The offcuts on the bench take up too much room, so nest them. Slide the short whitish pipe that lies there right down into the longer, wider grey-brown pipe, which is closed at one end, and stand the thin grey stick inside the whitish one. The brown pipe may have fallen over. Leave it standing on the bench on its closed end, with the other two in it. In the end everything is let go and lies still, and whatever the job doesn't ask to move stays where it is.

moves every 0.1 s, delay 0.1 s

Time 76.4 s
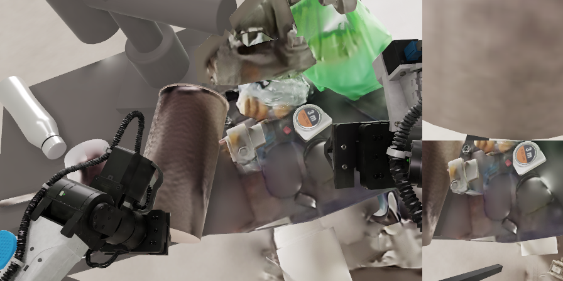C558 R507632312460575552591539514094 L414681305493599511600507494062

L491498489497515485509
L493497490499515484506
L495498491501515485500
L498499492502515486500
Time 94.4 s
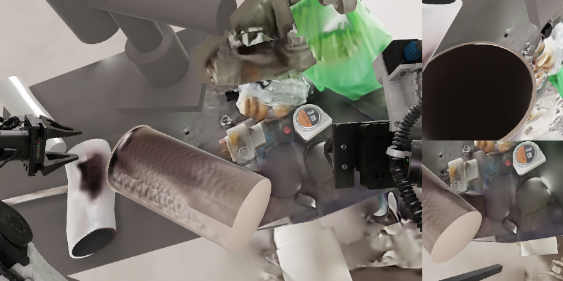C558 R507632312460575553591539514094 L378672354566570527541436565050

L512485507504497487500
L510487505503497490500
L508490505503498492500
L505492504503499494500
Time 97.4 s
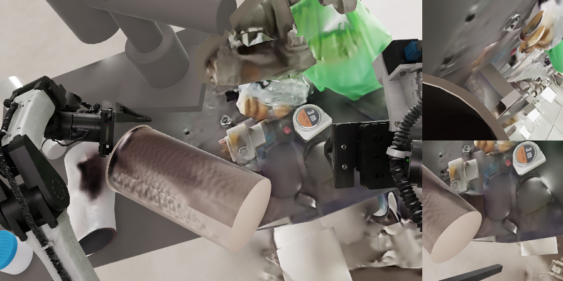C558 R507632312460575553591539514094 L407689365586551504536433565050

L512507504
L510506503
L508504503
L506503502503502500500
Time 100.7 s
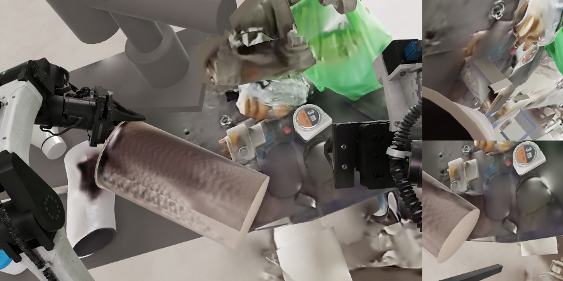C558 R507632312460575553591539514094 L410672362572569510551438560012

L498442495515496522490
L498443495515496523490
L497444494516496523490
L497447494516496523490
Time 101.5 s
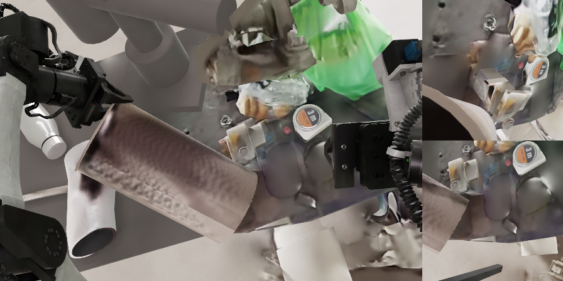C558 R507632313460575553591539514094 L415652359543587524572451549012

L497459497519495526490
L497462497520494526490
L495464500521494528490
L495468503522493529490
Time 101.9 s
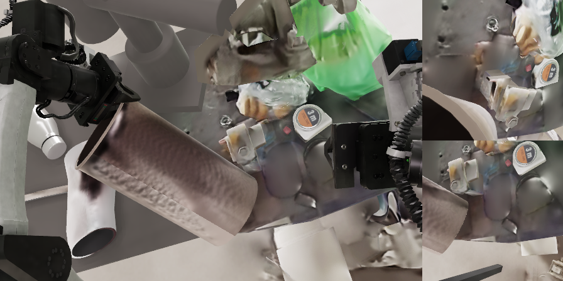C558 R507632313460575553591539514094 L422646355528591530580460544012

L494472506523493530490
L495477507524492530490
L493482510524491532490
L492487513524490532490
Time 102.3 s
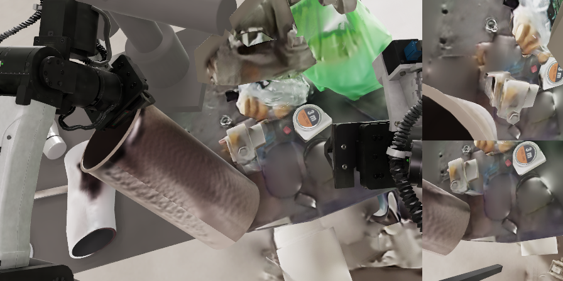C558 R507632313460575553591539514094 L431642349516591538587469538012

L490492518524489533490
L487496521523489532490
L483500526521488531490
L480503530520487530490
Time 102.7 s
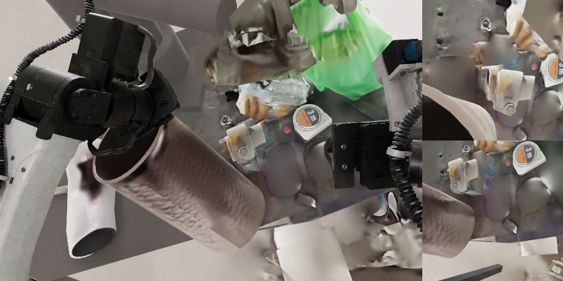C558 R507632313460575553591539514094 L439641342506588547591476533012

L475503534518487528490
L473503536518487527490
L473504537518488527490
L474505536518488528490
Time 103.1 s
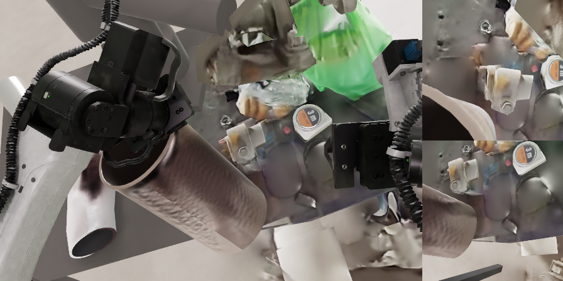C558 R507632313460575553591539514094 L442641341502587550592479534012

L475506536518489528490
L475507537518489528490
L475507537518489528490
L473508538517488528490
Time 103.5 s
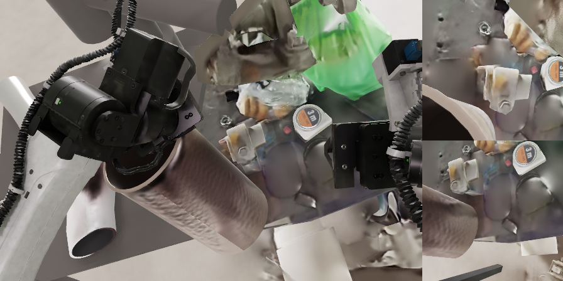C558 R507632313460575553591539514094 L445641339499585553592480533012

L471506539516488526490
L469505538515489525490
L500500500500500500490
L500500500500500500490
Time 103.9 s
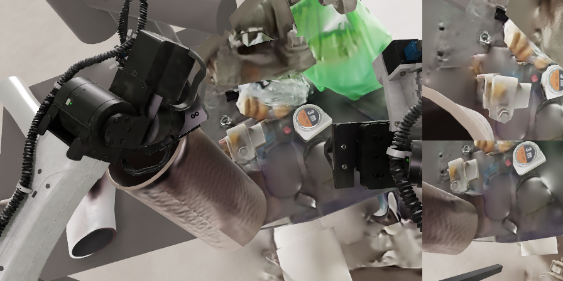C558 R507632313460575553591539514094 L445641341497583555592482534012

hold
L502500499
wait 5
L499489501501499502490
L497478503502498503490
L493475507504497506490
L488473511508496508490
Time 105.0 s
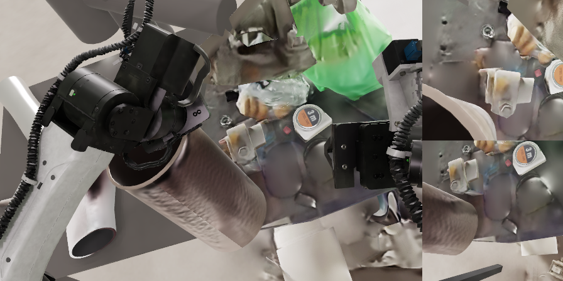C558 R507632313460575553591539514094 L446642341494587549593486535012

L481475514513495509490
L477479517515494511490
L475481520517494512490
L476484521517494512490
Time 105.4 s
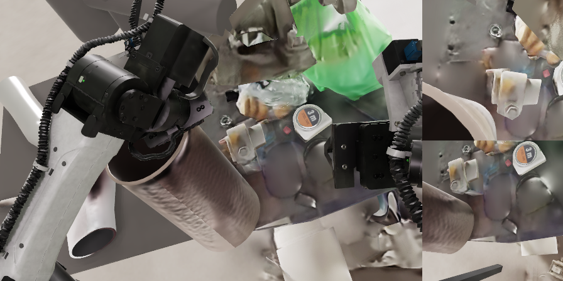C558 R507632313460575553591539514094 L445643342488587549593492536011

L479482521518495510490
L479482520517495510490
L479483521516495511490
L500500500500500500490
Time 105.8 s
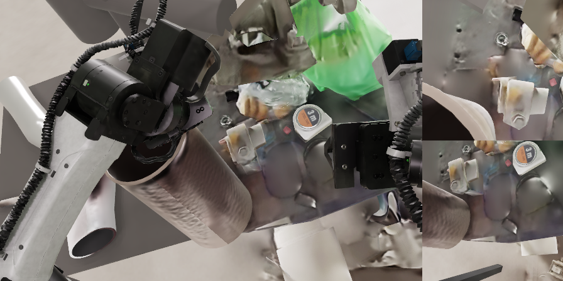C558 R507632313460575553591539514094 L444643343487585551593492537011

L500500500
hold
L500499502
L500498502
L500499502
L499499502
L499499502
hold
L506500499502500502490
L511502497502500504490
L513503496503499506490
L515503495504498507490
L508502498504497505490
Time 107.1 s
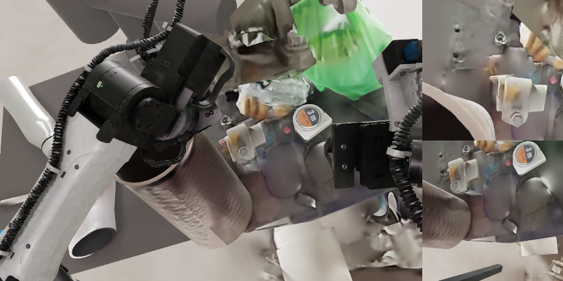C558 R507632313460575553591539514094 L448644341484583553594496534011

L506502498503497504490
L505502499503497503490
L505502500503497503490
L506503500503497504490
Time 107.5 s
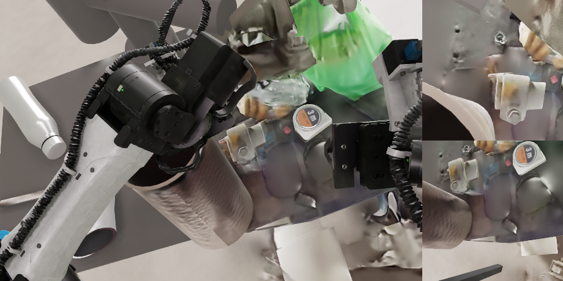C558 R507632313460575553591539514094 L450644340481582554594499534011

L506503500503497504490
L505503500503497503490
L505503500503498503490
L506504501502498504490
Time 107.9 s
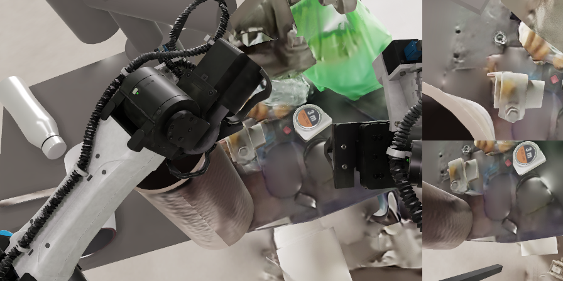C558 R507632313460575553591539514094 L452645339479580555594501535011

L506504501502498504490
L505504502502498503490
L502504502502498502490
L501504503501498502533
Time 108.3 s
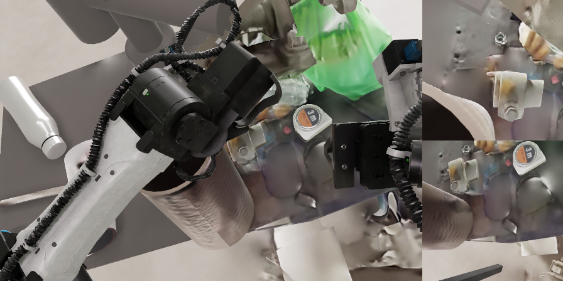C558 R507632313460575553591539514094 L453645338477580556593502536011

L502504503501499502533
L501503503502499502524
L500498503503499501500
L498494502504499500500
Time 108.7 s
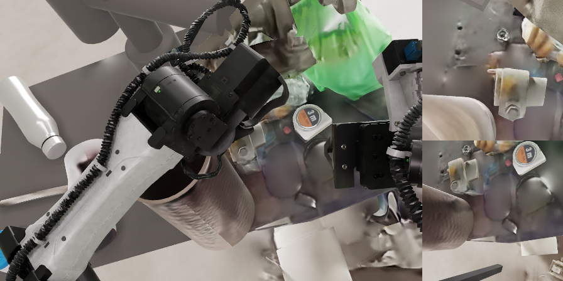C558 R507632313460575553591539514094 L454647339475580554593504536043

L498494501503500500500
L498495501
L498495501
L498495501
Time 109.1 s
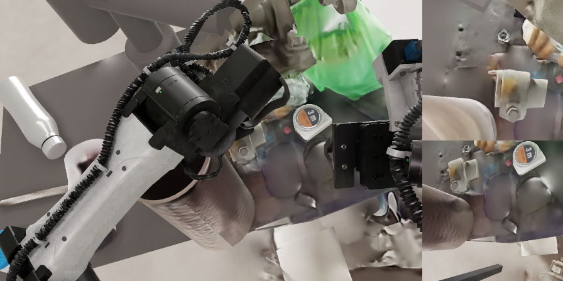C558 R507632313460575553591539514094 L453647339474580555593505537043

L499495501
L499495500
L499495500
L499495500
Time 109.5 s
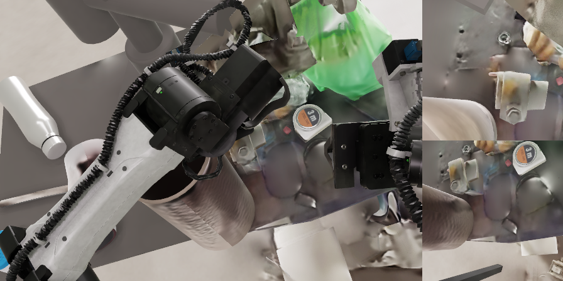C558 R507632313460575553591539514094 L453647339474579555593504537043

L499496500
L499498500
hold
hold
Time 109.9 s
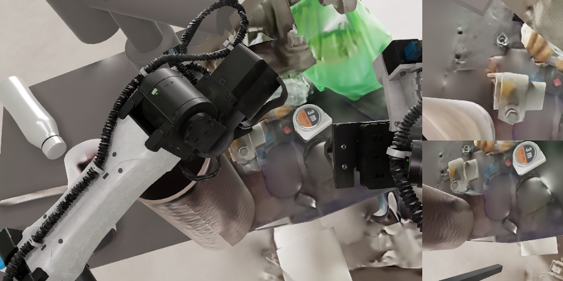C558 R507632313460575553591539514094 L453646339475579556593503537043

L499499500500500500524
L500499500500500500525
L500499500500500500513
hold
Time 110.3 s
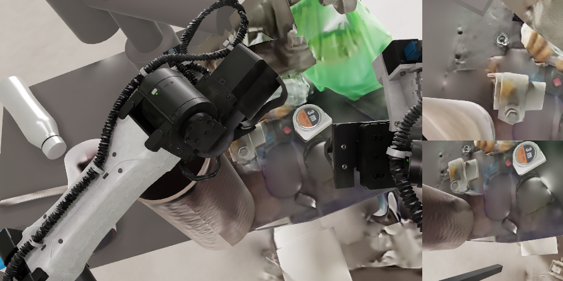C558 R507632313460575552591539514094 L453646339475579556593503537067

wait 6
L499486498503502499500
L498472495505504497500
L495460493508505495500
L492454491508506495500
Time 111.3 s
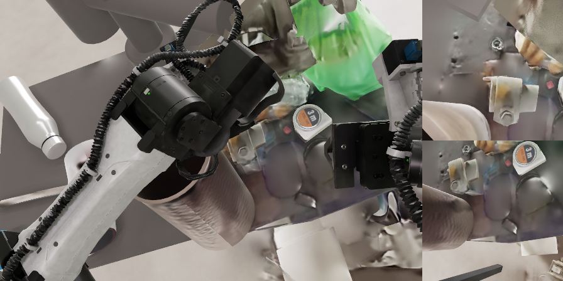C558 R507632313460575552591539514094 L454640339480577561594497535067

L479461494506504494500
L469472499503503492500
L466483502500502492500
L463493505497501491500
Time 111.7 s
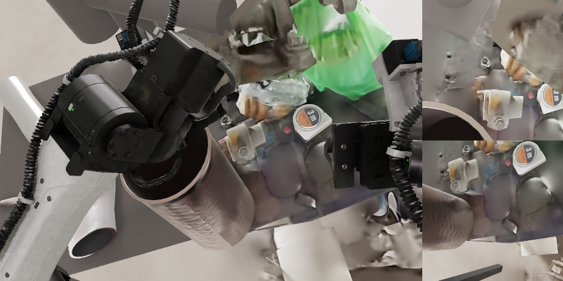C558 R507632313460575552591539514094 L444626337487573567594487533067

L469499506496503491500
L471505506496504491500
L485506506497505492500
L486507503497505493500
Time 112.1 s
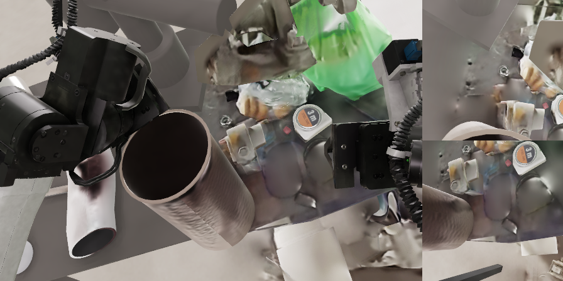C558 R507632313460575552591539514094 L429624338489575565591482536067

L483509501497506495500
L472512500496504496500
L482508501498505496500
L485509498498506496500
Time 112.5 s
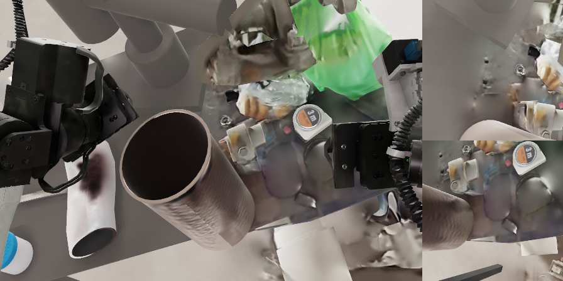C558 R507632313460575552591539514094 L418625336489577563591482538067

L484514496496506497500
L475520494494505498500
L485514498496505498500
L488517495496507498500
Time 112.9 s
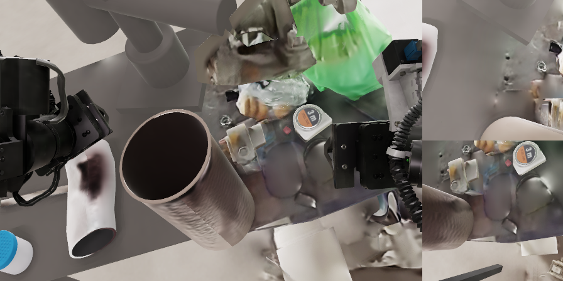C558 R507632313460575552591539514094 L408629333488580559591485539067

L487520493495507498500
L478526488494505499500
L488518494496505498500
L491520492496507498500
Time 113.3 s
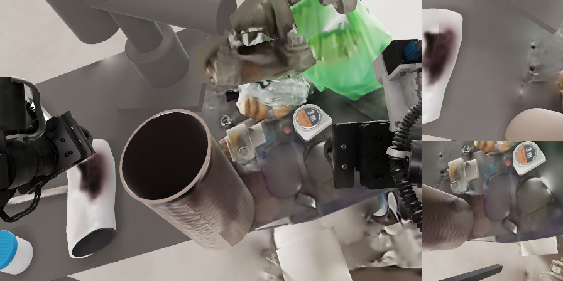C558 R507632313460575552591539514094 L400634327486583553591490539067

L490524491495507497500
L483531485493506498500
L491521492496506497500
R496491496503499501500 L495522492496507496489
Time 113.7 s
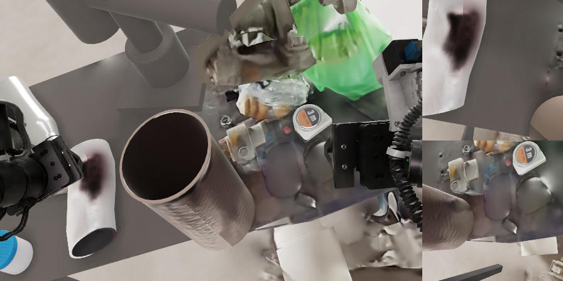C558 R507632313460575552591539514094 L393641321485587547592495539067

R492481493507499503500 L495526489495508495489
R488473490510498504500 L490534483493507495494
R489473490510498504500 L495525490495506495500
R487468489512498504500 L498526491496507494490
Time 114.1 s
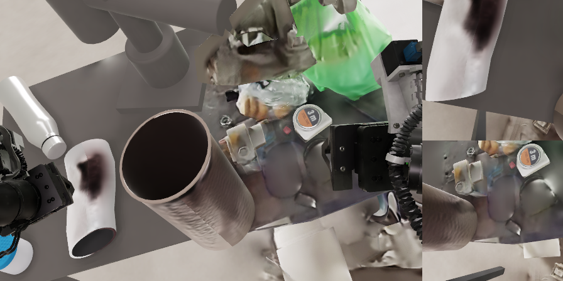C558 R505628311458572555590540516094 L387648314485590541592498539057

R486467489513497505500 L499530488496508493490
R484464488514497506500 L496537482494507493495
R487469491512497505500 L500526490498507493500
R487467491513497504500 L503527492499508492500
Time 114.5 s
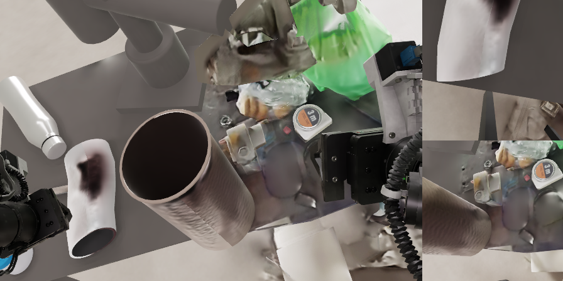C558 R502622308455565560588542521094 L384657307488593534593499537048

R487466491514496505500 L503532490500508491500
R485463489515496505500 L502539485499507490500
R487468490513496504500 L504528493501507491500
R487467489514496504500 L505528498505508490500
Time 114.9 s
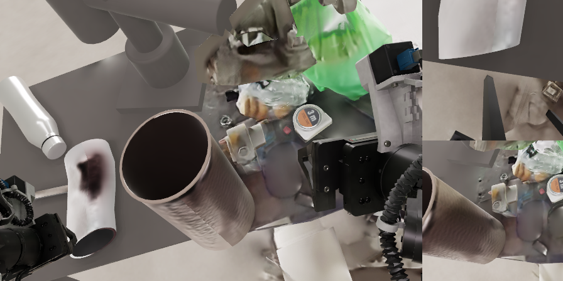C558 R499615305451558565586543527094 L382666299493596528593496536048

R487466489515495504500 L505532498508508489500
R485463487516495504500 L505541494508507488500
R488467490514496503500 L507529500509508490500
R487464487515495504500 L505529507515509493500
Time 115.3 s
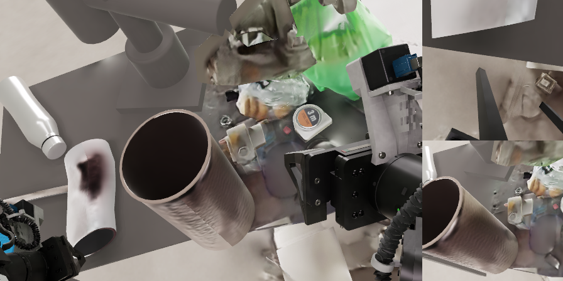C558 R496608302447550568584543533094 L382677294501596529593489535048

R484461484517494504500 L501532511522508494500
R485463485516494504500 L501531510521507494500
R485461482517493503500 L498523515523508498500
R485461482517493503500 L495513521525509502500
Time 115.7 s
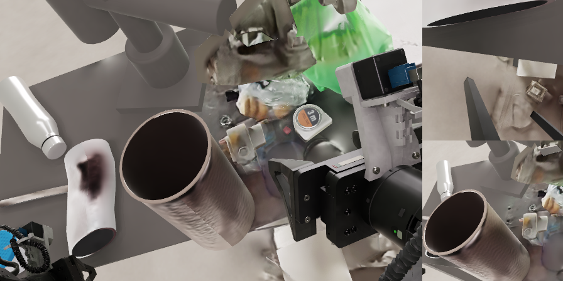C558 R493601298443541571581542542094 L380687292505592540593481532048

R486464483516493503500 L495511520525507502500
R489471487513495502500 L497506518521506501500
R492478491510496501500 L495503519521506504500
R495484495507497501500 L493501519522505505500
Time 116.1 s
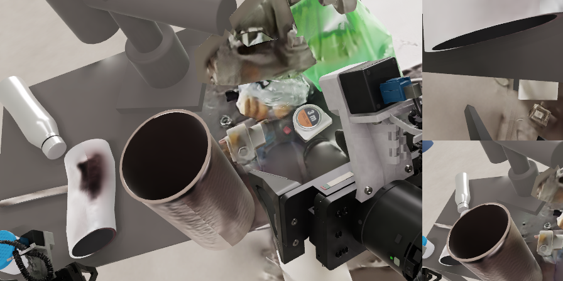C558 R490594294438533572578539549094 L378691294502585553595481527048

R497488497506498501500 L493502517522504505500
R498489497506499500500 L496500516519503503500
R498490498505499500500 L497498516518504503500
R498491498505499500500 L497497515518504503500
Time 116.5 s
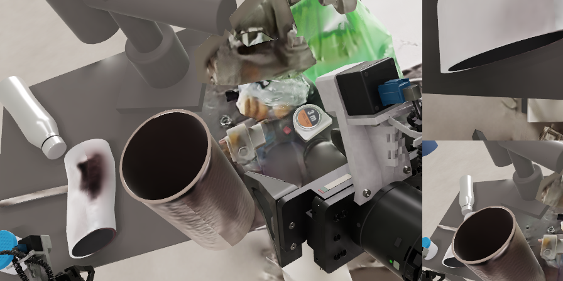C558 R489593294437532571577539550094 L375693296497579562596485524048

R498492498504499500500 L496498514518503503500
R499493498504500500500 L496499514518503503500
R499495498 L496499515518503504500
R500498499 L499498513516503502500
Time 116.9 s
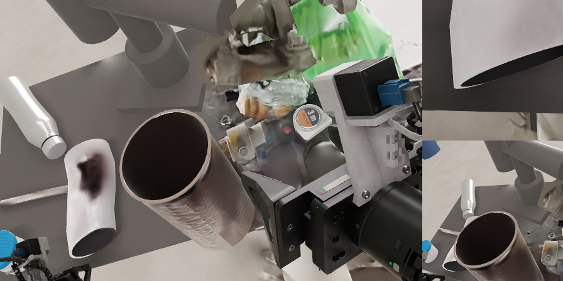C558 R489591293437529572577537552094 L372694297493572569597488523048

L501496512513503501500
R501502502 L503495511511503499500
R500502501 L504496510510502498500
R500502501 L506497509510502497500
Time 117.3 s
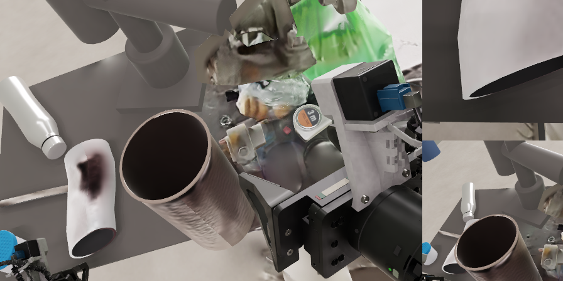C558 R489590293437528573577536553094 L371694298491570571597491522048

R501502501 L506497509509502497500
R501502501 L506497508508502497500
R501502501 L504495507507502498500
R501502501 L502496505505501498500
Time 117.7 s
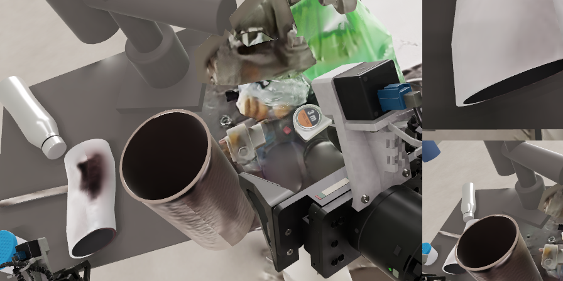C558 R489590293437528573577537553094 L372693299493566575597488520048

R501502501 L502498503503500499500
hold
hold
hold
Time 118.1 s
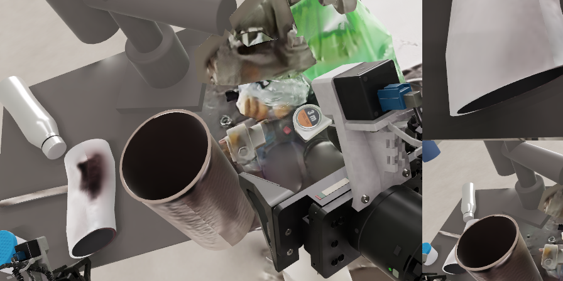C558 R489590293437528573577537553094 L372693300494564577597487519048

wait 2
L497502500500499501500
L495505502501498502500
L493507503501497504500
L492507504501496505500
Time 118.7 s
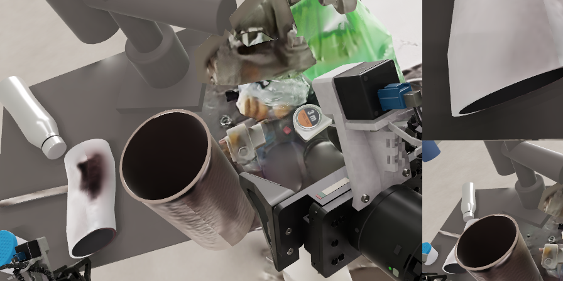C558 R489591293437528573577537552094 L372695300492563577597487521048

L489505504502496506500
L488505504501496507500
L487506504501496506500
L488505504500497507500
